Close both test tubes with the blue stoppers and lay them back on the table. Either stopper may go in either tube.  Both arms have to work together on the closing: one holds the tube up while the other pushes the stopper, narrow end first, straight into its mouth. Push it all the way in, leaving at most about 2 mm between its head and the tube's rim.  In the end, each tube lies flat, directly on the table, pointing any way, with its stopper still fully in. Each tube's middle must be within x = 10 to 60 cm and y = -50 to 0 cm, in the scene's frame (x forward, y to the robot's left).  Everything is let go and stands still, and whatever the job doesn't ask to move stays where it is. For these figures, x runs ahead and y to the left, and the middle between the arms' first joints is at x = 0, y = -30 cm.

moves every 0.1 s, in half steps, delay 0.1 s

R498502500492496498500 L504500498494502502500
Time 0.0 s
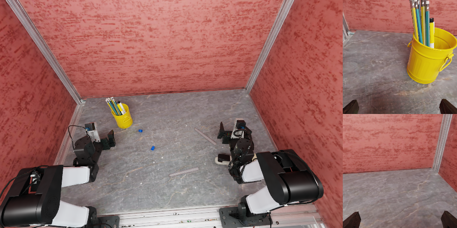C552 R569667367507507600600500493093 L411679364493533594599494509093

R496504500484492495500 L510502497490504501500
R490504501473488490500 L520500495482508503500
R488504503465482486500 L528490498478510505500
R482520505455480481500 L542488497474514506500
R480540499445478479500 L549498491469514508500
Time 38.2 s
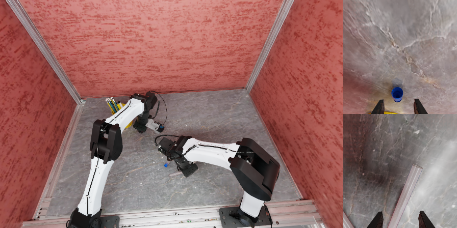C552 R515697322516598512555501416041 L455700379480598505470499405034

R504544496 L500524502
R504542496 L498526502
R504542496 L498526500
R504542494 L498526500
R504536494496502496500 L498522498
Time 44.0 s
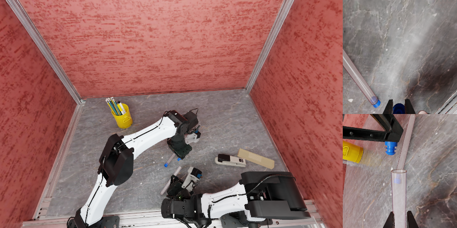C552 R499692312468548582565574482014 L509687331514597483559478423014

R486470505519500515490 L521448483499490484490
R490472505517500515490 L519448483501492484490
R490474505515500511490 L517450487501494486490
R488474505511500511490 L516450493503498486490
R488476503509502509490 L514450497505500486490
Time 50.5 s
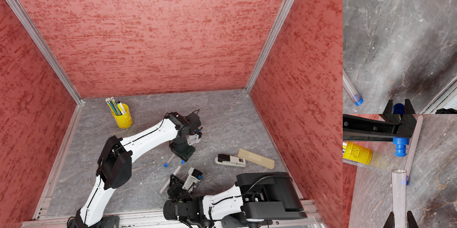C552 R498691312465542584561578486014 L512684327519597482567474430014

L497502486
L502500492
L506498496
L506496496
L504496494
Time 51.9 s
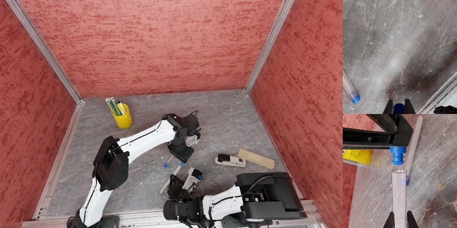C552 R498691312465542584561578486014 L511684326520596481567473431014

L502498498
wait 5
L500502496
L498504496502498502490
L496504494
L496506496
L492508496
L488508495504498504490
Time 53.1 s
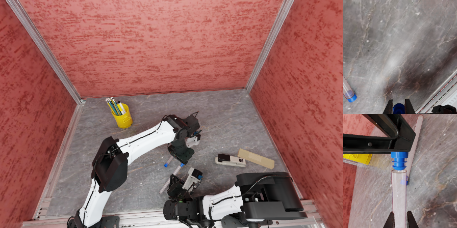C552 R498691312465542584561578486014 L511684324520596481568473432014

L490508497
L492506500
L494508500
L492508502
L492508502
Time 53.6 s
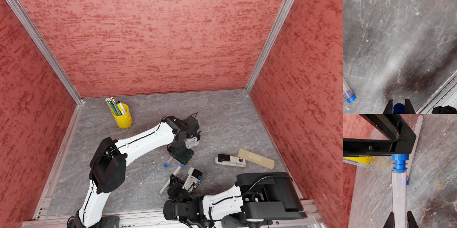C552 R498691312465542584561578486014 L511684324521596483568473432014

L492508502
L492506502
L492508502
L492506502
L492506500
L492506500
L492506500
L492506500
L494506504
L494506506
L494506508
L492506507
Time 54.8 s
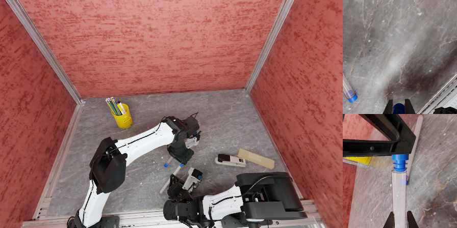C552 R498691312465542584561578486014 L511685324520597484568474431014

L492506505
L490508503
L492508502
L492508502
L492506502
L492506502
L492504502
L492504502
L492506502
L494504502
L494504502
L494504502
L492504502
L494504502
L494504500
L494504500
R502498502 L492506496498500500490
R504498504502502500490 L489506489500498498490
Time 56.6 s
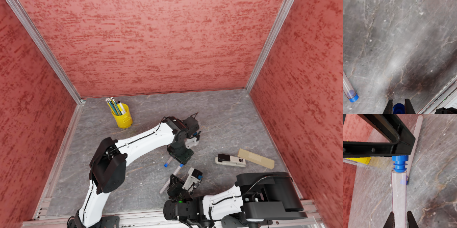C552 R498691312465542584561578486014 L510685324520597484568475431014

R506498504 L485508485498496500490
R506496506504504500490 L487508487
R509494509504504498490 L485510487494496506490
R511494511506506498490 L481512485492498507490
R513494511506506498490 L479514483489498509490
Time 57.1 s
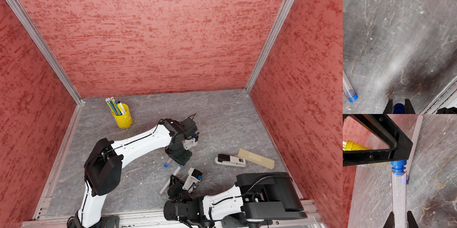C552 R498691312465542584561578487014 L510685323522597486568475432014

R513494511506506498490 L479514483491498509490
R513494511506506498490 L479514483489498509490
R511492511506506498490 L479512483489498509490
R511492511506506498490 L477512483489500511490
R511492511506506498490 L477512483489500511490
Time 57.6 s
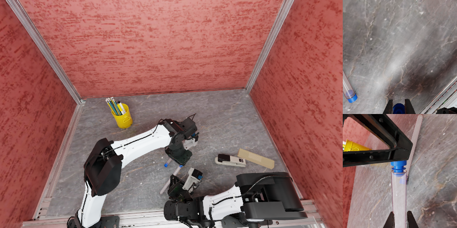C552 R498691312465542584562577487014 L510685323523596486569474432014

R511492511506506498490 L479512483491500509490
R511492511506506498490 L479512483489498509490
R511492511506508498490 L477512483489498511490
R511492511506508498490 L477512483489500511490
R511492511506506500490 L479512483489500509490
R511492511506506500490 L477512483491500511490
R509492511504506500490 L477512483489500511490
R509492511504506500490 L477512483489500511490
R509492511504508500490 L477512483491500511490
R508496506504504498490 L483510487494498508490
R506498504502502498490 L489508489496498504490
R506498504 L489506491496498504490
R509496509504504498490 L485510487494500506490
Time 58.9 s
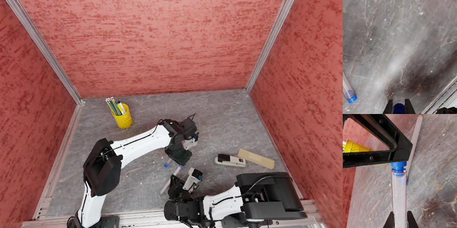C552 R498691312465542584562577487014 L510685323523596487569474432014

R513494513506508498490 L483512483492500507490
R513494513506508498490 L483512481492500507490
R515492515506508498490 L477514479489500511490
R519492517508510498490 L474516474487500513490
R517492517506510498490 L474518474487500513490
